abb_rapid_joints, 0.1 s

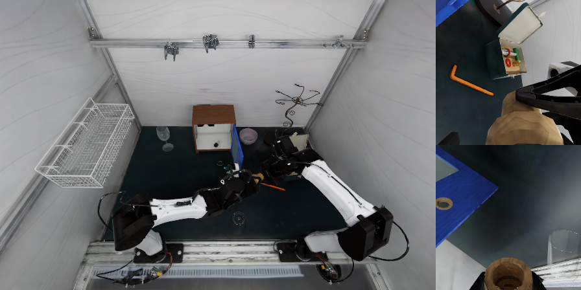R joints 23 79 74 -64 -22 82, 256 -129 200, 18 47 -86, -78 -47 -42, 37. L joints -65 87 51 14 -14 -68, 234 -93 195, 60 -71 -37, -14 -55 83, 80. Camera -130 65 883, 64 -1 -77, -1 -100 1
T_ROB_R: MoveAbsJ [22.7,79.2,74.0,-63.6,-21.9,81.8], vmax, fine, tool0;
T_ROB_R: g_MoveTo 36.7;
T_ROB_L: MoveAbsJ [-65.2,87.3,50.9,14.1,-14.3,-68.2], vmax, fine, tool0;
T_ROB_L: g_MoveTo 79.8;

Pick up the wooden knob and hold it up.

T_ROB_R: MoveAbsJ [22.7,79.3,74.0,-63.8,-22.1,81.6], vmax, fine, tool0;
T_ROB_R: g_MoveTo 0.0;
T_ROB_L: MoveAbsJ [-65.3,87.8,52.5,14.7,-14.8,-67.3], vmax, fine, tool0;
T_ROB_L: g_MoveTo 79.5;
